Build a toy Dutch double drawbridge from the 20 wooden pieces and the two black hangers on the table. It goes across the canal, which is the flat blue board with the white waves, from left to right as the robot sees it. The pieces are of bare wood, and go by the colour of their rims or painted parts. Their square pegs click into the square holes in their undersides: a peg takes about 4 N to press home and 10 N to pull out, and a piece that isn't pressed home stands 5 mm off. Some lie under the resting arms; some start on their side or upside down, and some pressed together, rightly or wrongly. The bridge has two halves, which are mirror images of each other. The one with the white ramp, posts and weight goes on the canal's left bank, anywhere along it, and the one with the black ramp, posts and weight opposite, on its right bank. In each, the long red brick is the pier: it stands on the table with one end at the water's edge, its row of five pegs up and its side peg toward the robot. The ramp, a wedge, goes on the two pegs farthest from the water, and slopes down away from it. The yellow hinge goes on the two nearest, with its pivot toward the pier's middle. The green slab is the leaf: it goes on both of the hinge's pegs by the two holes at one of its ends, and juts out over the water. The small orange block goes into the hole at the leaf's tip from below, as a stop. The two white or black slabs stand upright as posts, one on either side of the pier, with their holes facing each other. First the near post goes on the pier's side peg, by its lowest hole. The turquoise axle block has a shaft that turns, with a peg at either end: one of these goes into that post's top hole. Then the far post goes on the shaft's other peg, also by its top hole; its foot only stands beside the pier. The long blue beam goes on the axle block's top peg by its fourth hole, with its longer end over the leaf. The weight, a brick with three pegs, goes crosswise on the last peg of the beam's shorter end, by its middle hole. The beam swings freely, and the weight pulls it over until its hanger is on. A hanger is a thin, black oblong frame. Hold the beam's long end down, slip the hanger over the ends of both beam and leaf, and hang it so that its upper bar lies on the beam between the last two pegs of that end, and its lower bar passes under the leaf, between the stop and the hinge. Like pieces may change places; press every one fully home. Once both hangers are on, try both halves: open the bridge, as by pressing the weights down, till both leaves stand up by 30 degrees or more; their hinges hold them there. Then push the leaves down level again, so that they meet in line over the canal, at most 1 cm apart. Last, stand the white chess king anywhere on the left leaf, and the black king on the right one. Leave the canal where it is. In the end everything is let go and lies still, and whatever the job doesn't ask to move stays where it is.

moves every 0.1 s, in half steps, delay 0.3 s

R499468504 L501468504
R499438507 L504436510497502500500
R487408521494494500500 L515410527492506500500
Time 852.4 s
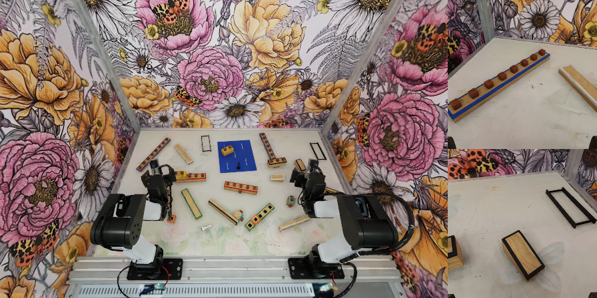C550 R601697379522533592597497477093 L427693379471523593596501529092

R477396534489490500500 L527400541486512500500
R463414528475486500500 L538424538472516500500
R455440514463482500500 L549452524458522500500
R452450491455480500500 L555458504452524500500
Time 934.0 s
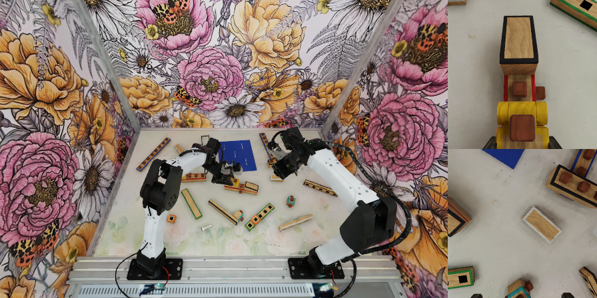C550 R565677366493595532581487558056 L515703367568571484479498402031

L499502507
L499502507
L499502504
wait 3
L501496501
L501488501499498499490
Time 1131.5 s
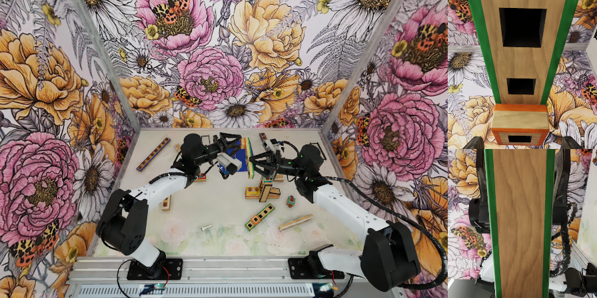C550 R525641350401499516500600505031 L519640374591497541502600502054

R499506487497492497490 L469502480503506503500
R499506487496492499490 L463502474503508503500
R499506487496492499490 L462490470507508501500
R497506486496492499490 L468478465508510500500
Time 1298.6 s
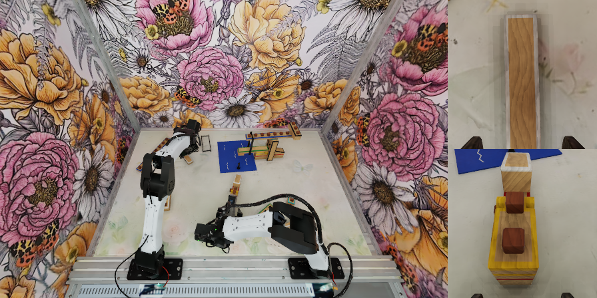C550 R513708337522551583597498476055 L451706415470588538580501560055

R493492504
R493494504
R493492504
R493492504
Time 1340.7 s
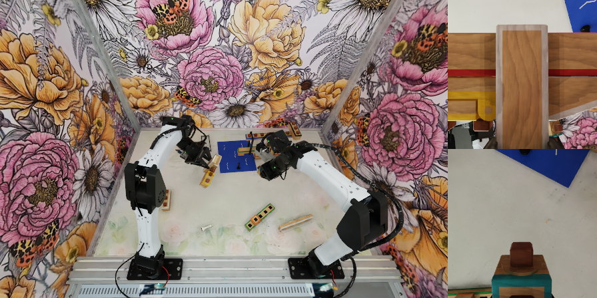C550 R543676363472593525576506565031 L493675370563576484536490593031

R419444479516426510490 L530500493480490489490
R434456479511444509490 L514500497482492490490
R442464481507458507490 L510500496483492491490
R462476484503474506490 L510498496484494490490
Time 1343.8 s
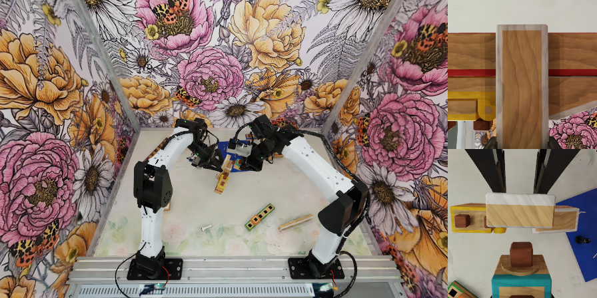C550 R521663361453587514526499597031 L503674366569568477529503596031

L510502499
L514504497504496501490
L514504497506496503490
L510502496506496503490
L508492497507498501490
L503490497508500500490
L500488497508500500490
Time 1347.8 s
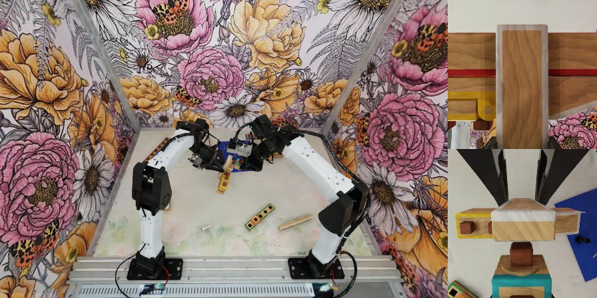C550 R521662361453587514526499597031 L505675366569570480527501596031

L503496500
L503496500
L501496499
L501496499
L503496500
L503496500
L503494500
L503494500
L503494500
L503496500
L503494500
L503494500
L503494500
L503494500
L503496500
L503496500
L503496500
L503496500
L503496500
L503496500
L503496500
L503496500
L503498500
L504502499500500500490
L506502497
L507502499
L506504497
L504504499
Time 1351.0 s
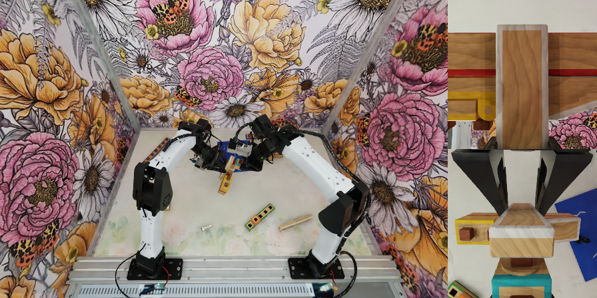C550 R521662361453587514526499597031 L506675365569569480528500596031

L501504499
hold
hold
hold
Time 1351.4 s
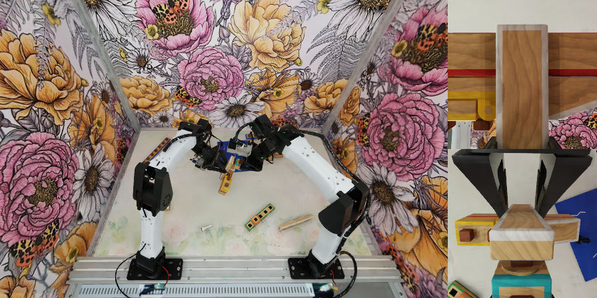C550 R521662361453587514526499597031 L507675365569569480528501596031

hold
hold
hold
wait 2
L503502497499500499490
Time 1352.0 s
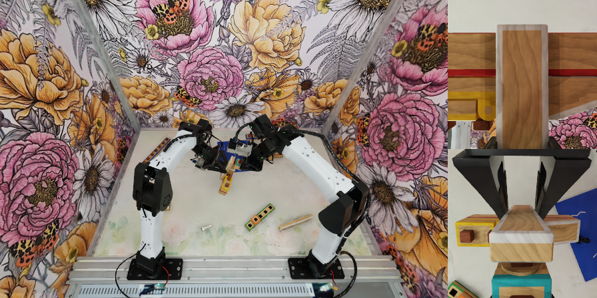C550 R521662361453587514526499597031 L507675365569569480528500596031

R500500500 L507502496497498497490
R482486504506496509490 L517504492496500496490
R463472511511494517490 L525506486496502496490
R448458515517490526490 L531508483496504496490
R432444520521486533490 L534508480496506496490
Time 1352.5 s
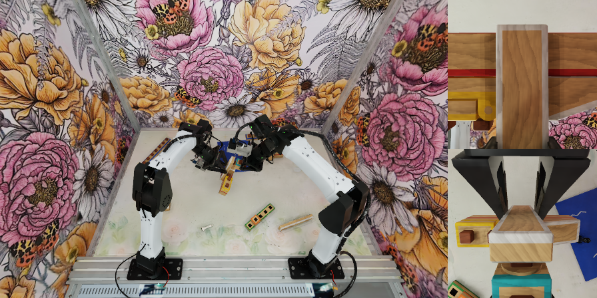C550 R521662361453587514526499597031 L507675365570569480527501596031

R424438522525484537490 L535510479494510491490
R419432524525484540490 L535510476492510486490
R419432524525484540490 L533510479496506490490
R419432524525484540490 L530508479497500497490
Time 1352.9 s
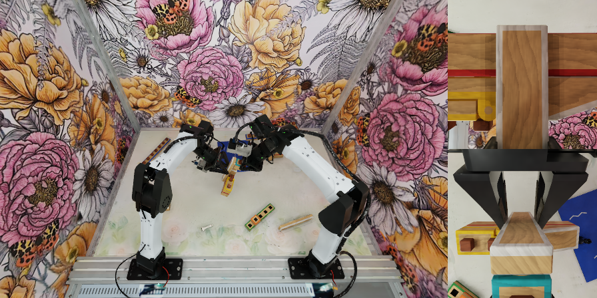C550 R521662361452587513526499597031 L509675364571568480526501596031

R418430525528484540490 L524506482500504506490
R418430525528484540490 L523504486500510511490
R421432525528484540490 L525506486499518507490
R421432525525484540490 L531508486496524499490
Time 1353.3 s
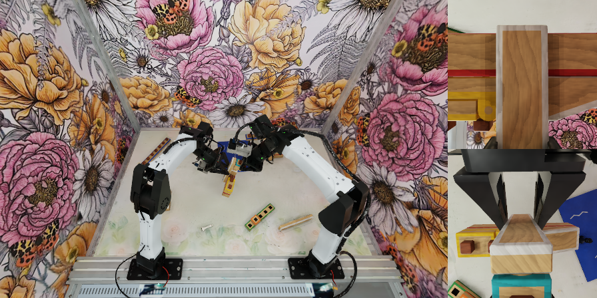C550 R521662360453587513526500597031 L509676364572566481524501597031

R422440524523486537490 L535518482494518494490
R422446524521484535490 L535524479493512493490
R439460518515488527490 L527522485494506494490
R450472518513490521490 L520520489496506496490
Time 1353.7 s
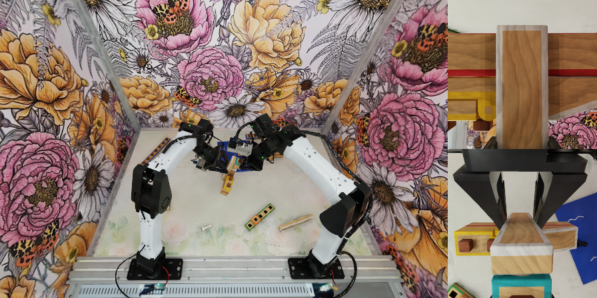C550 R521660361451586515525498597031 L508673364570569481526500596031

R459478518511492517490 L513516496497504500490
R463482517511494514490 L510516496
R470488515508496511490 L507514499499502501490
R477492514506496509490 L506514500
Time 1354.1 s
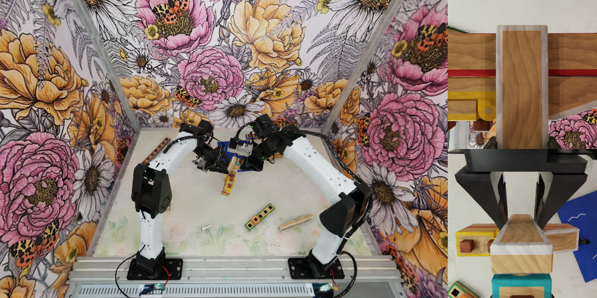C550 R521661360451586514526498597031 L509674364571567480527500596031

R482496513506498506490 L503512500
R487500510504498504490 L501512501
R491504508501500501490 L500512503499500501490
R496506507501500499490 L497512506
R500510506500502497490 L494510506
R500510506 L494510506
R500510506 L496510504
R500510506 L499510504
R500510506 L499510504
R500510506 L496510504
R500510506 L496510504
R500510506 L499510504
R500510506 L499510504
R500510506 L499510504
R501510504 L499510504
R501508504 L499510504
R501506504 L500508503
R503506503 L500508503
R503506503 L500508503
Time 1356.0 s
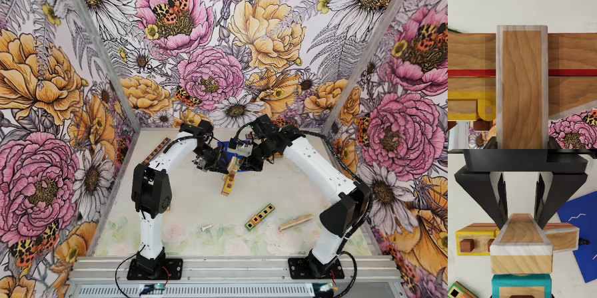C550 R521661361451586514526498597031 L509674364571568480526500596031

R503506503 L500508503
R503506503 L500508503
R503506503 L500508503
R503506503 L500508503
R503506503 L500508503
R503506503 L500508503
R503506503 L501506501
R503504503 L501506501
R501504501 L503506500
R501504501 L501506501
R501504501 L503506500
R501504501 L501506501
R501504501497500497525 L503506500
R501504501497500497525 L503506500
R501504501499500499522 L503506500
R499492496 L501506501
R497482492 L501506501
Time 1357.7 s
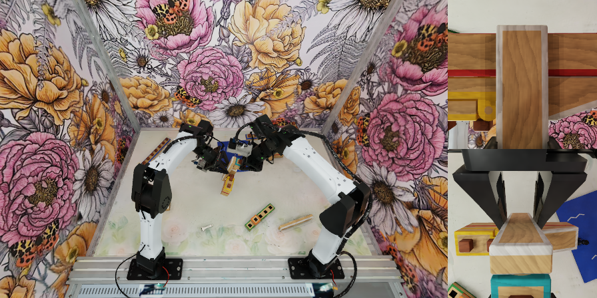C550 R521663362454587515526497596054 L509674364571568480526500596031

R496482490500496506500 L501506501
R509458486499496507500 L501506501
R520434483500496508500 L501506501
R530408476500496508500 L501506501
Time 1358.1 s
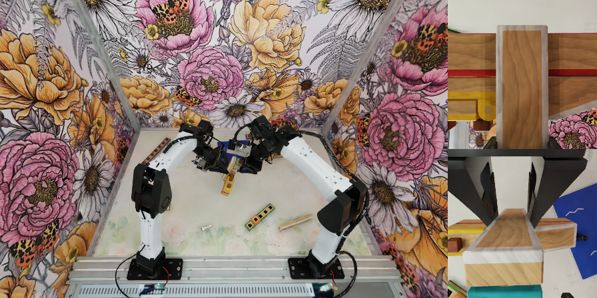C550 R522664362455588515527497596055 L509674364571568480527500596031

R540398472500496508500 L501504501
R530426468499494507500
R517460466494494506500
R504482467491492506500
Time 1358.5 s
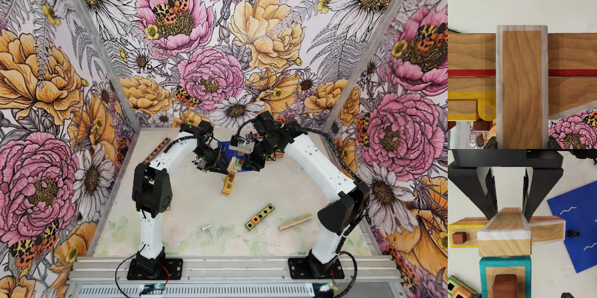C550 R525655363455587519528494596055 L509675364571567479527502596031

R501480473493492507500
R499478476497492508500
R497476480497494508500
R496476482499494510500
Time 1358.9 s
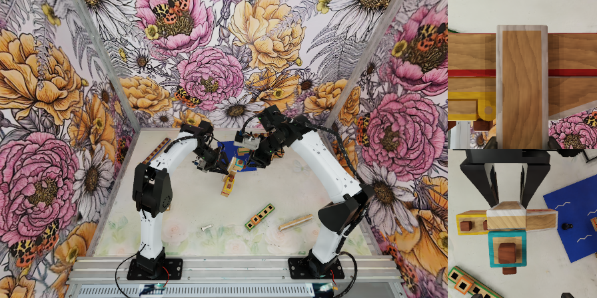C550 R528652361456588517528495596055 L509675364571567479527502596031

R496476482499494510500
R494476483499494510500
R494476483499494510500
R494476483499494510500
R494476483499494510500
R494476483499494510500
R496476484499494510500
R497478489500496508500
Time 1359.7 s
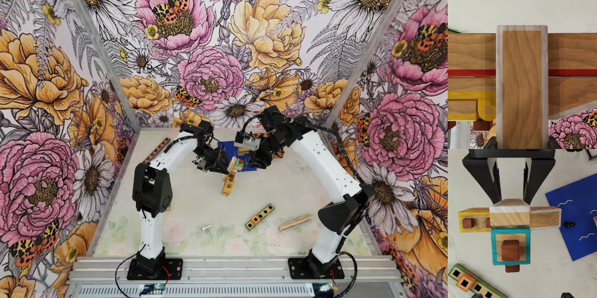C550 R528653360456588516528496596055 L509675364571567479527501596031

R500482492501498507500
R503486494
R503486494
R504488496
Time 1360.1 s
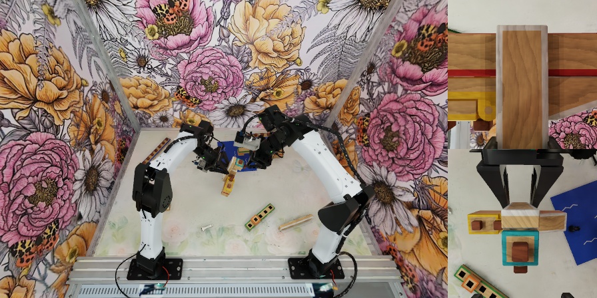C550 R527651359453587514526498597055 L509675364571567479527501596031

R503488494
R503488494
R504488496
R503488494
R503488494
R503488494
R518496496496514501500 L482508501517508511490
R534502494489528500500 L467514501532516521490
R558516496479552499500 L438522503552528538490
R574528495470570496500 L414524504568536551490
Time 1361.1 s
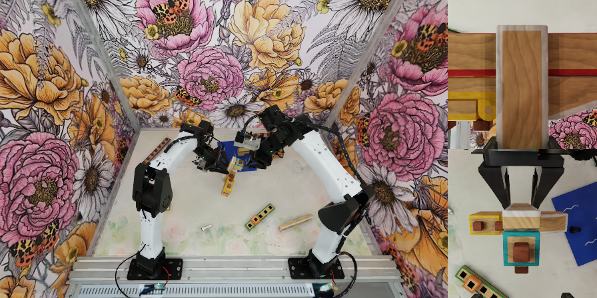C550 R527651359453587514526499597055 L509675364571567479528500596031

R585538495467582493500 L391516504576544562490
R588540495467590493500 L377504504579550568490
R588542492467592493495 L378496508572550570490
R588542489470596493495 L380496510563548569490
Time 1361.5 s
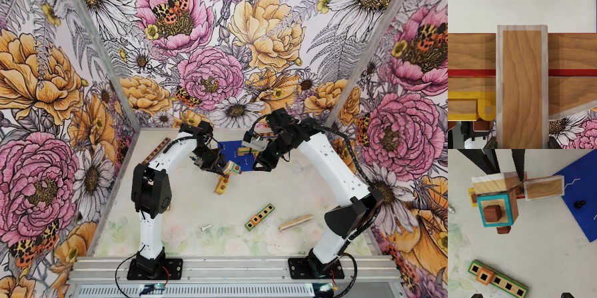C550 R537655357458590513551512585055 L501680365556582487543485589031

R586544485473596493490 L411498510545534554490
R585546480475596491493 L436498507531522540490
R585548478475598491495 L459496507520510526490
R584548476476598490500 L470494504517506520490
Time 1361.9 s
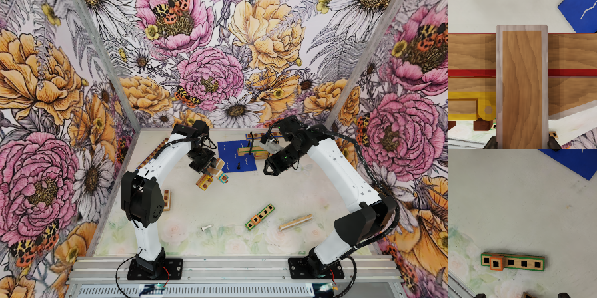C550 R551663354467594512583522551047 L488679365532595502566476571031

R584552471476598490500 L475494503516502516490
R581552465477598489500 L475492503514502514490
R581554459479600487500 L475490503513500513490
R578556456482600487500 L477488506514500511490
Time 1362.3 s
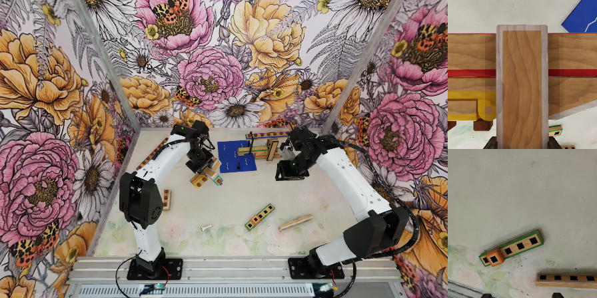C550 R563671348477597511597523505043 L486680366527596504571477567031

R577558452482600487500 L477488506514500511490
R577560449482600484500 L477488506514500511490
R574562446482600484500 L477488506514500511490
R569564442483600483500 L477488506514500511490
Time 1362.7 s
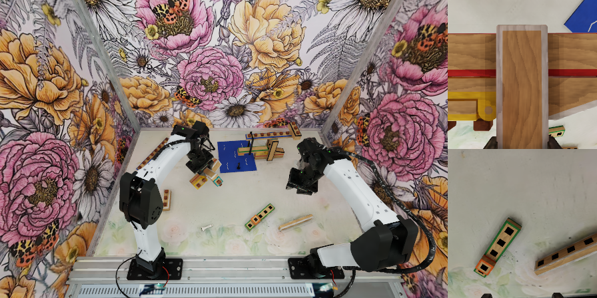C550 R574679340485599507589517458043 L486680365527596503571478567031

R562562444484592482500 L477488506514500511490
R558560445487586482500 L479488507514500511490
R545562461492566483500 L484492507511498509490
R535564473493548484500 L489498506507498507490
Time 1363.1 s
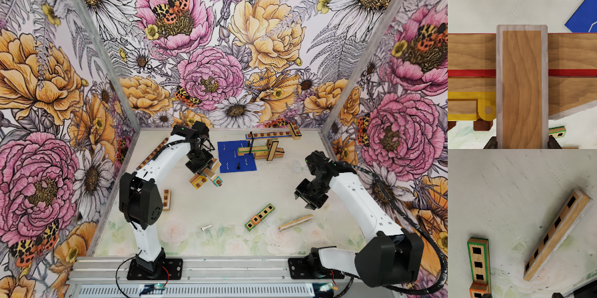C550 R583689330492600503560507420043 L485680365526597505572478566031

R523544489496528487500 L494504506
R518524499499518490500 L497504506
R517512503500510492500 L497504506
R517510497499508490500 L497504506
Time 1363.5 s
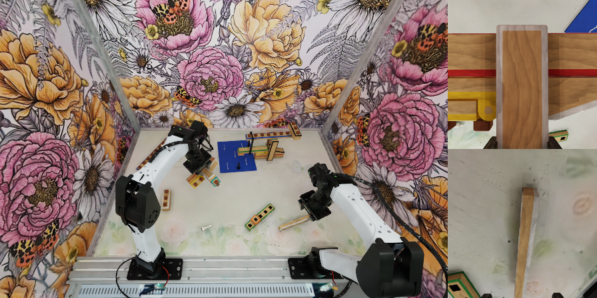C550 R587698325496600500538501407043 L483678365523597508572478566031

R516510493496506490500 L499502507
R516510490496504490500 L499502507
R516510490494504491500 L499502507
R514510489494504491500 L499502507
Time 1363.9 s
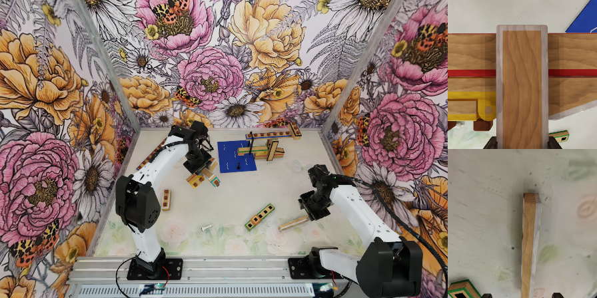C550 R587698326496600502535503406043 L483678365523597508572478565031

R514510489494504491500 L499502507
R514510489494504491500 L499502507
R514510489494504491500 L499502507
R514510489494504491500 L499502504
R513508490494502491500
R509504494497502494500
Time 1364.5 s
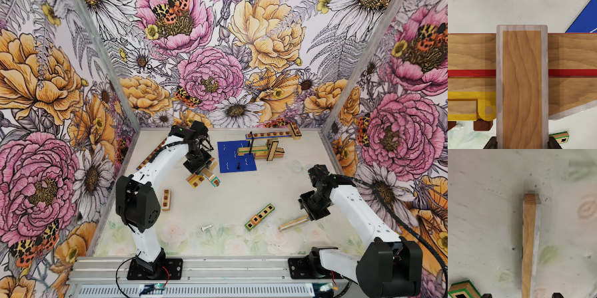C550 R588698326496600502534503406043 L483678365522597509572477565031

R507502496
R504502496
R503502497
R503502497
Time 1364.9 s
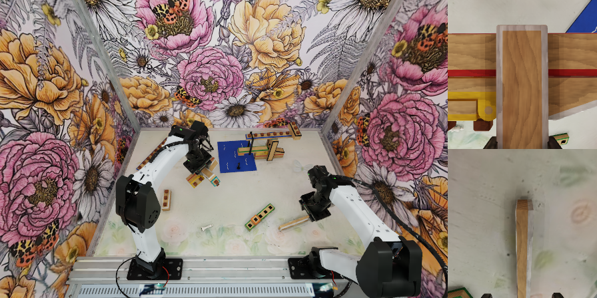C550 R589699325499600501533501406043 L483678365522597509572477565031

R501502496
R501502496
R501502496
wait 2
R500520500
R499536501
R497540503
R497536508
R499530513
R499528513
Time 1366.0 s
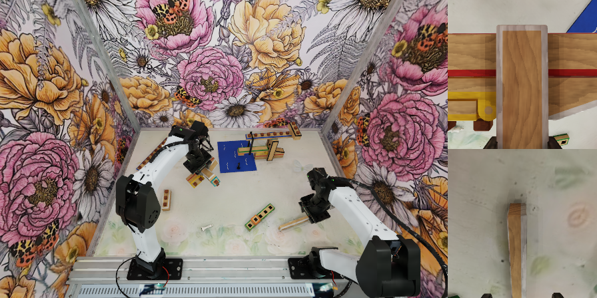C550 R589703324500600499532499405043 L483679365522597509572477565031

R499524510
R497516508
R497516508
R497516508
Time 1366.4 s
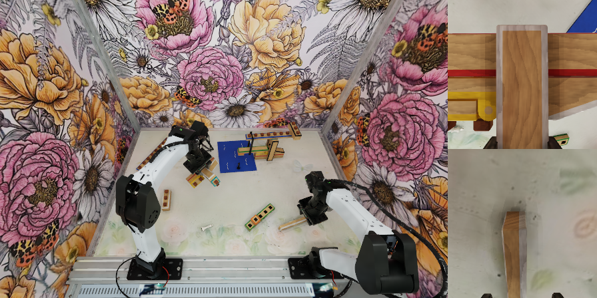C550 R589708324500600499532499405043 L483679365522597509572477565031

R497520506
R497518506
R499512504
R500506506
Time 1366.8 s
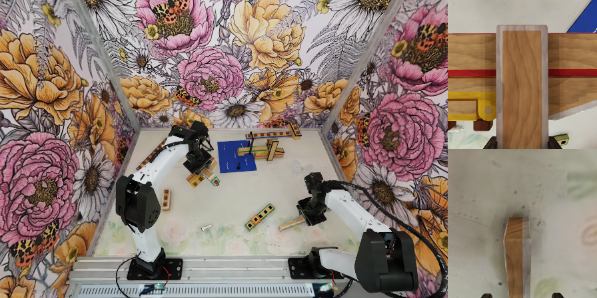C550 R589710325500600500532500405043 L483679365522597509572477565031

R499504504
R497502503
R497502503
hold
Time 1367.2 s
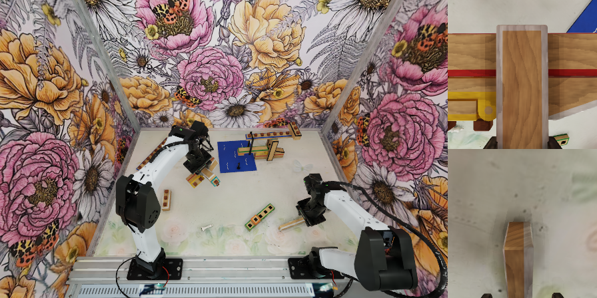C550 R589711325500600501532501405043 L483679365522597509572477565031

hold
hold
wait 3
R499500501503500500460
R499500501503500500460
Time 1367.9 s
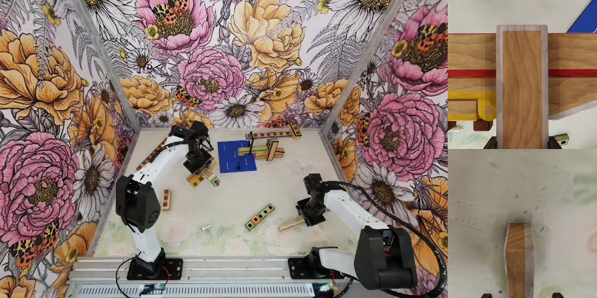C550 R589712325500600500532500405043 L483679365522597509572477565031

R499500501501500499482
R499500501501500499486
R499500501501500499486
R499500501501500499486
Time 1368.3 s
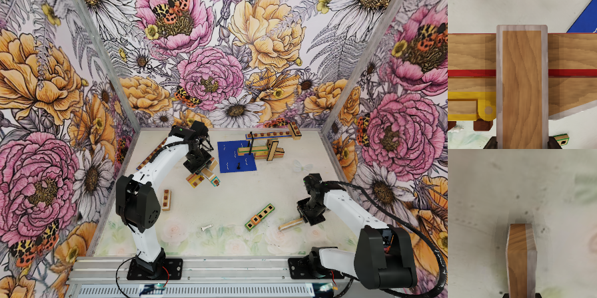C550 R589712325500600500532500405016 L483679365522597509572477565031

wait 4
R499480501 L506504494506522509490
R499460504 L511510489511542517490
R499414507 L517514483518564527490
R500372508 L517516480524578533490
R494346503500494503490 L514512483528586537490
R493342487494490506490 L511506489530590538490
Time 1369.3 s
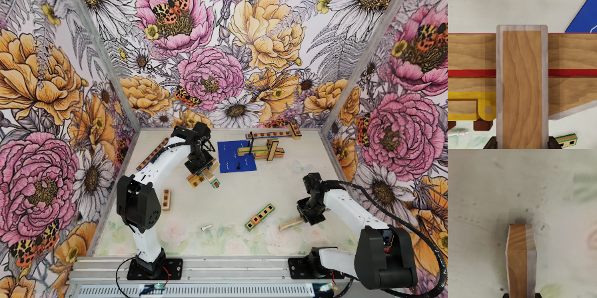C550 R589708326500600501532500405016 L485680363518598509582480554031

R472372483487464516490 L509498494531592540490
R452400489483438525490 L507496496531592543490
R434436498484416532490 L506496497530592544490
R424452508490406538490 L506494497528592545490
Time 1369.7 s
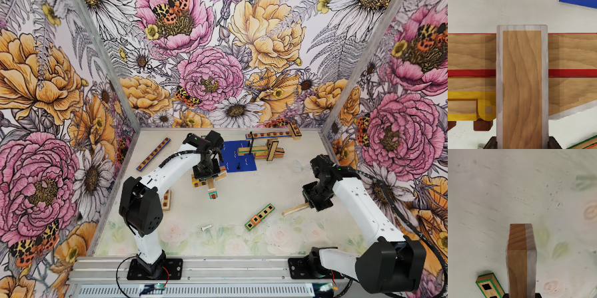C550 R588683332499600509535508407016 L489683359506599514599492512031

R419456515501402544490 L506492500528590548490
R418456522507402547490 L506490500527590550490
R416458527514402548490 L506486500528588551490
R414460527518400550490 L506484500527588552490
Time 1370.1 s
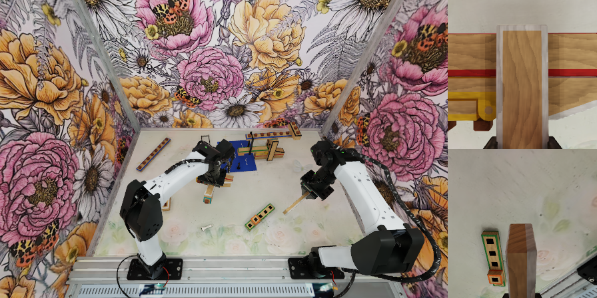C550 R580675336485599500568510427016 L493685355496597524593512466031

R412462528524402552490 L506480503528586554490
R414460529527404555490 L507476504528586557490
R414460532532406558490 L508474503530584558490
R412460534537408560490 L508470503528584559490
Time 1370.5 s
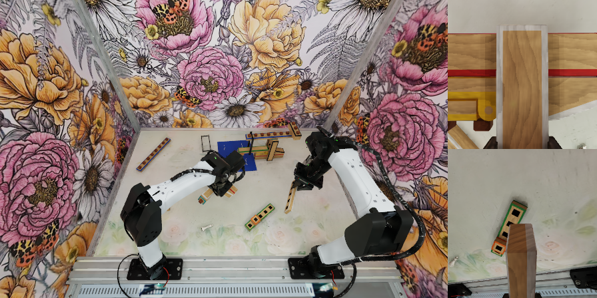C550 R570671343468595495589529466016 L496685351488593535564534431031

R412460531541410561490 L510468501530580561490
R411458532544414564490 L510464501530578564490
R411456532548418565490 L510462501531576565490
R411454532552420567490 L511460500532576567490
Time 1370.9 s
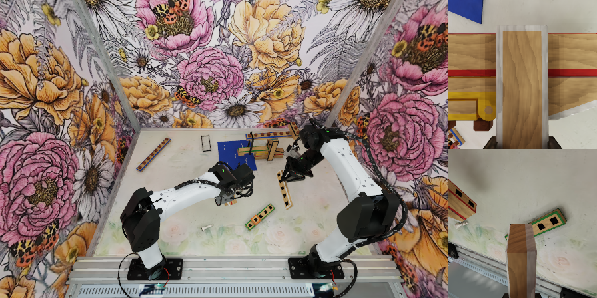C550 R560668350451587491586550511016 L499684347484586549518551416031

R411454532556424568490 L510458499532574569490
R412454537561426569490 L511454497534572571490
R412454539565432571490 L513450496535568572490
R412456542568436574490 L514448494539566574490
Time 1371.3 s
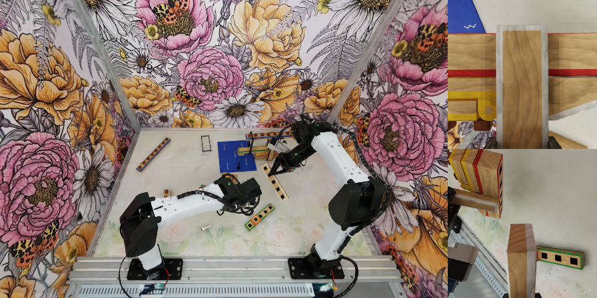C550 R549666356436576485560561552016 L503683342484576563468556424031

R409456539571440574490 L513446493541562575490
R408454541573442577490 L511444492541560575490
R402458538576446577490 L506446506538546564490
R401460536578450578490 L499450518535534552490
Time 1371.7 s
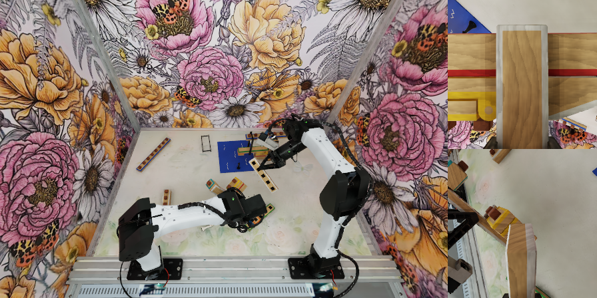C550 R538665363424562481522553582016 L506680337488564576426545450031

R398466525569458572490 L496456524528518534490
R395468520563464567490 L494462523524508521490
R397474504544476552490 L496468518520502511490
R400482490527484541490 L494470517518500507490
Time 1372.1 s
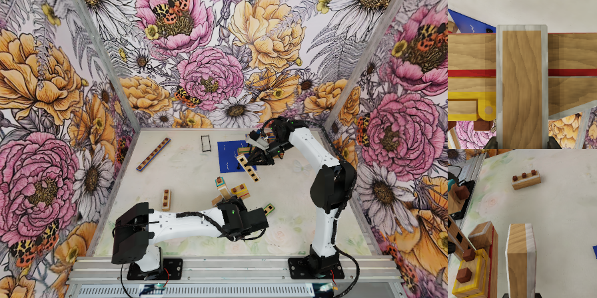C550 R524666368414546477487523596016 L508677336493554584407527474031

R408478476513492533490 L493472516517498506490
R415456466510498530490 L490474516517496503490
R444430452511498528490 L490474516517496503490
R469418446513500527490 L491474514517496503490
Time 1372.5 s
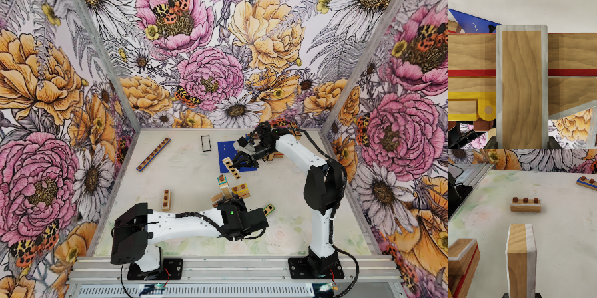C550 R508673366411538474475508597015 L508676336493552585406524478031

R489424466513500524490 L491474514517496503490
R496438484510498518490 L491474514517494503490
R497450500508498517490 L490474516517494503490
R500460497504496513490 L491474514516494501490
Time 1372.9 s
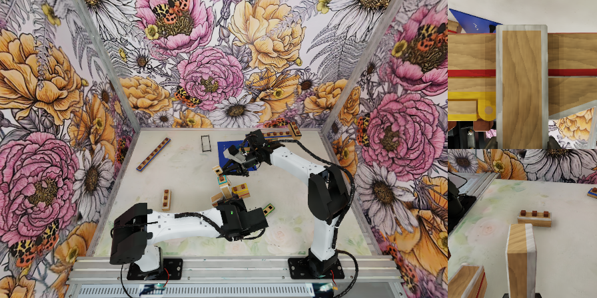C550 R501670357409533475475506597016 L508676336494552585406524478031

R501462496504496513490 L491474514514494503490
R501464493504496513490 L491476514514496503490
R501464493506494511490 L491476514514496503490
R503466492504494510490 L491476514514496503490
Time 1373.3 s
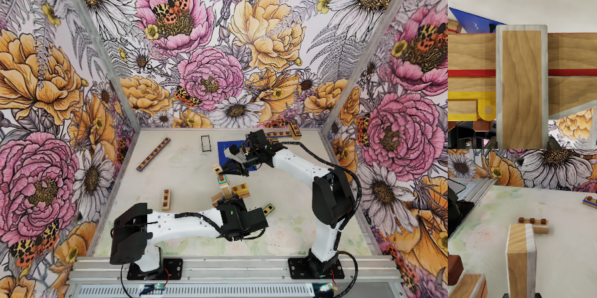C550 R501668358408531477477504597016 L508676336493551586406524478031

R503464492504494510490 L491476514516494501490
R503464492504494510490 L491476514516494501490
R503464492506494511490 L493476513513496501490
R501464493506494511490 L493478513513496501490
